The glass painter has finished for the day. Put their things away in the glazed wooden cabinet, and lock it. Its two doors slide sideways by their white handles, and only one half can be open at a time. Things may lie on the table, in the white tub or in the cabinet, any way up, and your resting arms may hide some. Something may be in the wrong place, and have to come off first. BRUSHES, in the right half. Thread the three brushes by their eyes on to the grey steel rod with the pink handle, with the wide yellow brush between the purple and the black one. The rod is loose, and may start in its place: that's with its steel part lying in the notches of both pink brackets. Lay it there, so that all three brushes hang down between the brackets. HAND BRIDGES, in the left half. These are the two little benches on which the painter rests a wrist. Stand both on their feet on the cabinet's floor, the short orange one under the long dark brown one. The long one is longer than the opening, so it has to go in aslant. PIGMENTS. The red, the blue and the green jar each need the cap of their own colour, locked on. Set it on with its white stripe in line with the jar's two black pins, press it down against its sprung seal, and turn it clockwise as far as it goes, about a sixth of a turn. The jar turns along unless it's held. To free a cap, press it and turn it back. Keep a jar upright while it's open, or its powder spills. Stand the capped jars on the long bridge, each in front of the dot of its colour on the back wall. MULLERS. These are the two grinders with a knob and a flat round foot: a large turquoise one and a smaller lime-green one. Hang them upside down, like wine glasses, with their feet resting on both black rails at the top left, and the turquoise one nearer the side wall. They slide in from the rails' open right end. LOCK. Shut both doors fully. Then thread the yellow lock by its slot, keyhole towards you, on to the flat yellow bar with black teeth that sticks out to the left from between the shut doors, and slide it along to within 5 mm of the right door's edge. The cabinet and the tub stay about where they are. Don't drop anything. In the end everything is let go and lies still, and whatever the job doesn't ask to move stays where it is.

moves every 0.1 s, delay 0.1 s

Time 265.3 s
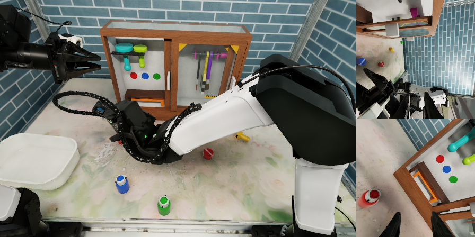C542 R466594357467535587557434549041 L454549357595519524520402498022

R488517487483494527506
R487515490484495528500
R486514493485495529506
R486514497485496530500
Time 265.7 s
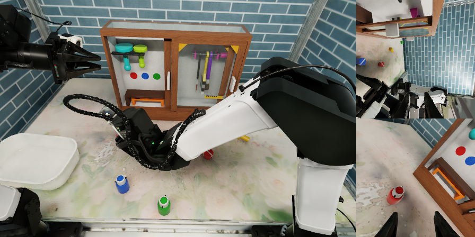C542 R464600352453541578564456562049 L454549357595519524520402498022

R489510500489497523500
R489512502490497520500
R490517502491497517500
R492523503491498515500
